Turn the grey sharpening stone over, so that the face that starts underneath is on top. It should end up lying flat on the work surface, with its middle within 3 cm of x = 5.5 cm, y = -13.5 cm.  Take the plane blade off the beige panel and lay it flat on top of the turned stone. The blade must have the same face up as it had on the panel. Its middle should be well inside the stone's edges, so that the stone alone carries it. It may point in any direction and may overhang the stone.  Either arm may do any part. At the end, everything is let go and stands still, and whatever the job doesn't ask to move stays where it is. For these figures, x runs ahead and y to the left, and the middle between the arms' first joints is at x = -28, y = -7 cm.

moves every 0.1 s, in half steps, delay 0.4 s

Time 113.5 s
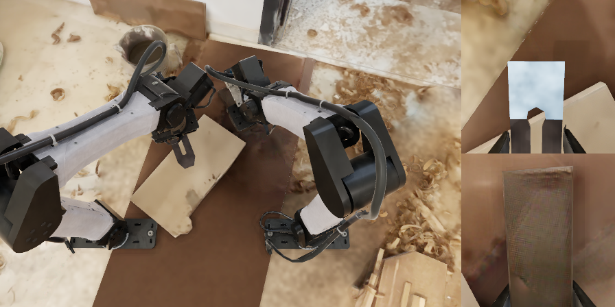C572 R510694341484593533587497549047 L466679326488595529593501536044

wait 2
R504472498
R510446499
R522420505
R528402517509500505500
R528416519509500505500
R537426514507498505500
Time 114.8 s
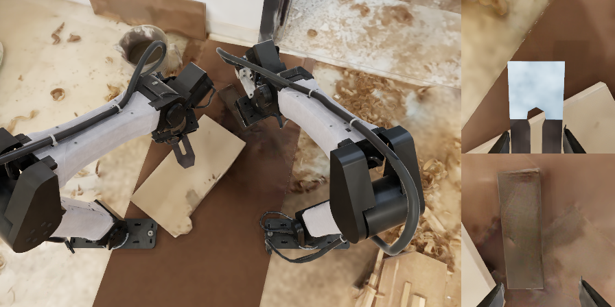C572 R519679339487594530588497547064 L466679326488595529593501536044

R556444504507492505500
R560446503507492505500
R550454506507492505500
R546456505508490503500
R546458503507490505500
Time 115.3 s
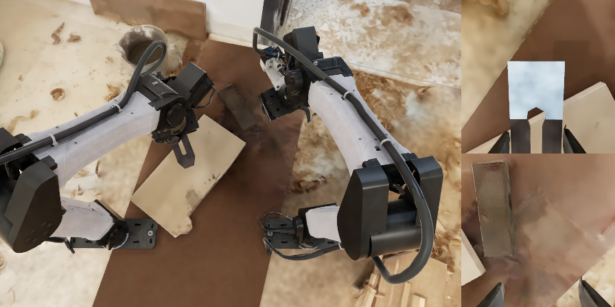C572 R531671339487594531589497546064 L466679326488595529593501536044

R534466504508492503500 L518498514
R511472507508492503500 L539498529500496500490
R497478506505492505500 L561498543500494500490
R495480505505494505500 L569498544500492500490
R496482504505496505500 L559498531500494500490
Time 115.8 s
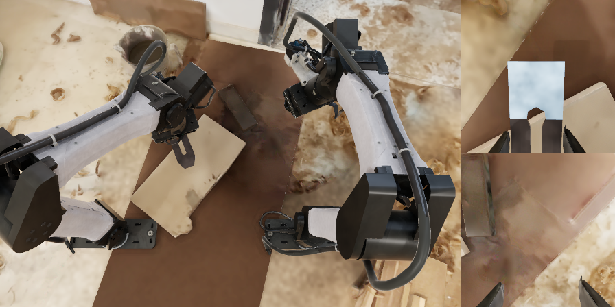C572 R544665338486594531589498546064 L466679326488595529593501536044

R498484504504498504500 L559498531500492500490
R500486504 L563500533500490502490
R500488504 L564502536500492502490
R500494500 L567506534500492502490
L566506536500492502490
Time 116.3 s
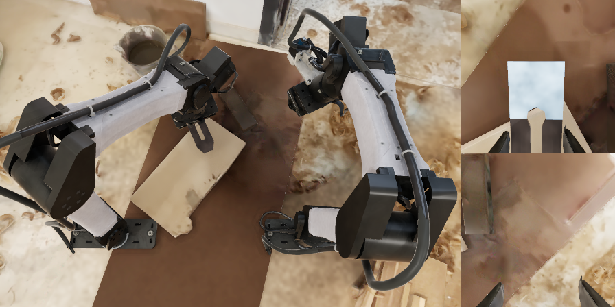C572 R544664338484594532587498549064 L478678336488595528592500540044

L565506534500492500490
L557510527500494500490
L548510520
L541512515
L535512508
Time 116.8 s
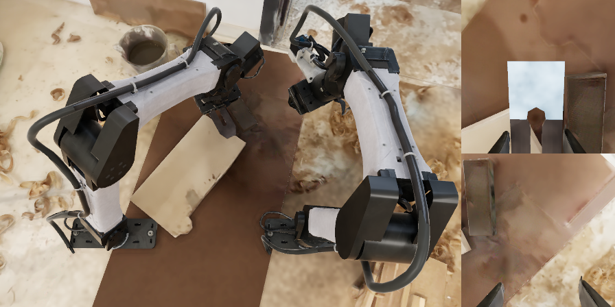C572 R544662339483593533587498549064 L491680346486595528589500545044

L526508503
L522510499
L519512496
L517516496
L517518496
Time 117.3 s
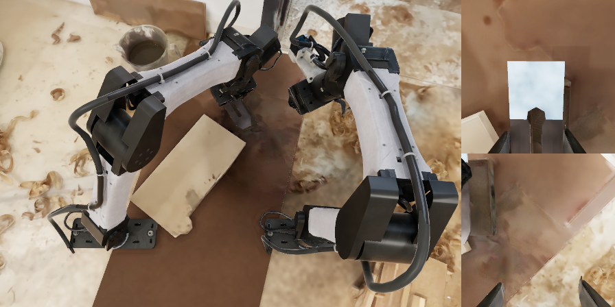C572 R544662339483593533587498549064 L498681351486595528588499547044

L517518496
L517516496
L515510494
L513506491
L511502491
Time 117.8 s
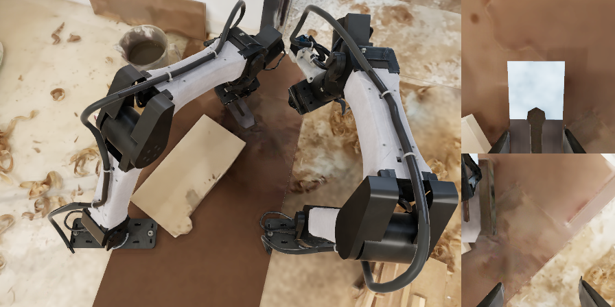C572 R544662339483593533587498549064 L500684352486595528588500547044

L511502493
L511502493
L511502493
L509502493
L505504495
hold
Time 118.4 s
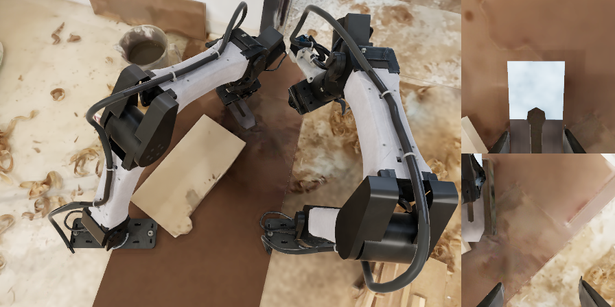C572 R544662339483593533587498549064 L501685353485595527588500547044

hold
hold
hold
hold
L500506498
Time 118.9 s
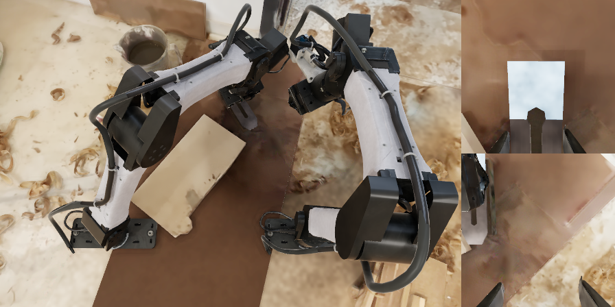C572 R544662339483593533587498549064 L502685352485595528588500547044

L500512498
L498518496
L498518496
L497524494
L497528492
L495528489
L491528487496500504490
L491524487496500504490
L491522489
L491520489
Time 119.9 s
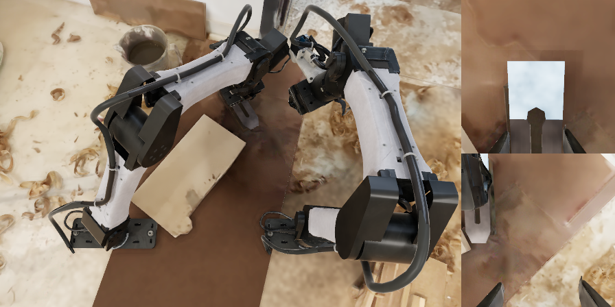C572 R544662339483593533587498549064 L503686353486595529588498547044

L491520489
L493514491
L496508496
L498506496
L498506496
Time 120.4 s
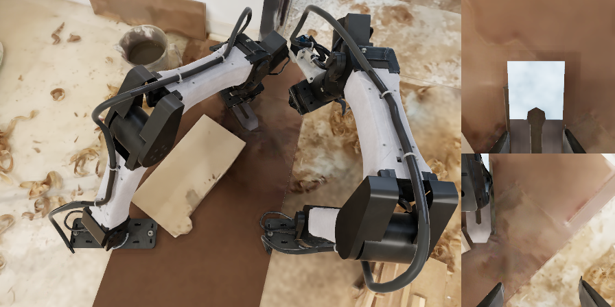C572 R544662339484593533587498549064 L502688352485595528588500547044

L498504496
L498500498
L498494500
L498494500500500500517
L500494500500500500517
L500494500500500500515
L498494500
L498494500
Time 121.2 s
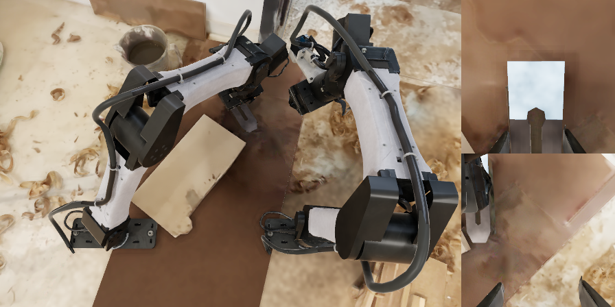C572 R544662339484593533587498549064 L502689352485595528588500547045

L498494500
L492468497500500500511
L485442494500500500511
L473410491502500496505
L468380494509500491500
L453364488511500489500
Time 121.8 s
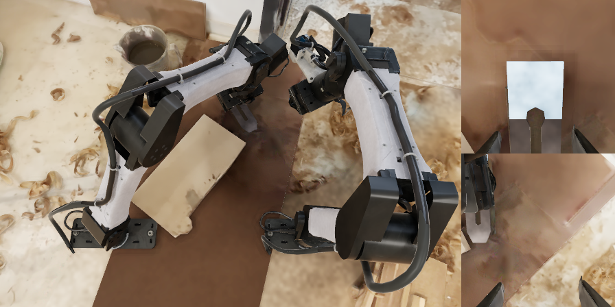C572 R544662339484593533587498549064 L502689352485595528588501547062

L436374482509502491500
L418398478505502495500
L414416476
L422430477
L432438476
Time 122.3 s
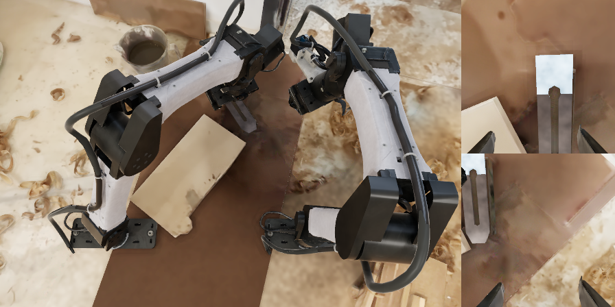C572 R544662339483593533587498549064 L496674346484595527588502547070

L455458487
L475474493
L486486498
L488488499
L490488499
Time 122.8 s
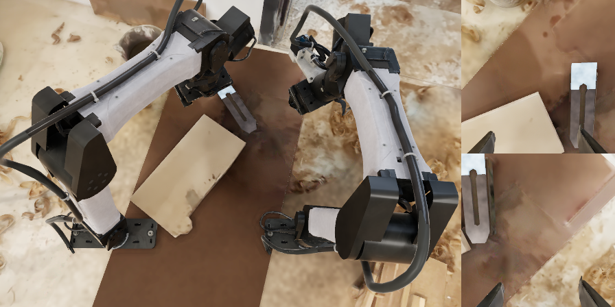C572 R544662339483593533587498549064 L481660341485595528588500547070

L490486499
L492488499
L496490500
L498494500
hold
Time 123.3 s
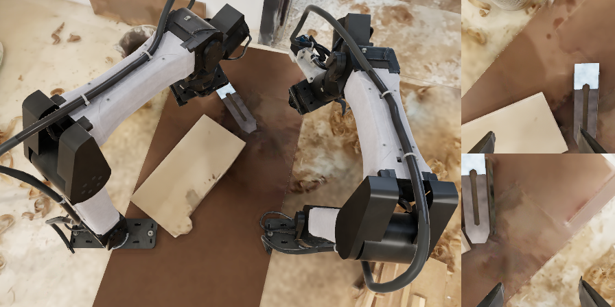C572 R544662339483593533587498549064 L480659341485595528589500546070

hold
hold
hold
hold
hold
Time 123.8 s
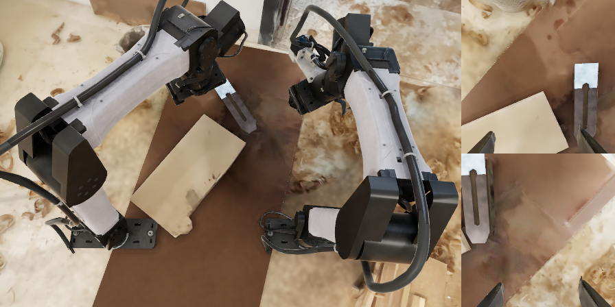C572 R544662339483593533587498549064 L479658341486595528589499546070

hold
hold
hold
hold
hold
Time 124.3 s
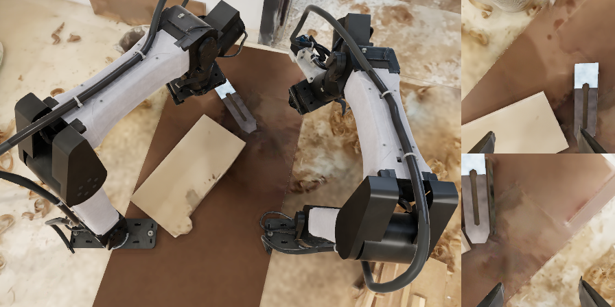C572 R544662339483593533587498549064 L479658341486595528589499546070

hold
hold
hold
hold
hold
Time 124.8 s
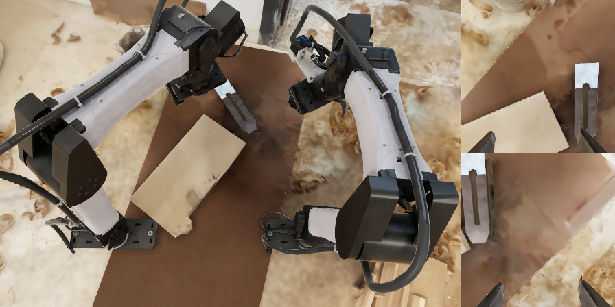C572 R544662339483593533587498549064 L479658341486595528589499546070

done
